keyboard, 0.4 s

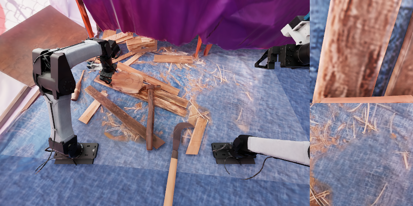R 427 310 309, -1 88 47, 100 1 0, 95. L -291 585 468, -24 97 5, 15 -1 99, 78. Camera 616, 0 90 44, 100 0 0

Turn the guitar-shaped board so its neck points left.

L> f13 s2 k1 x41
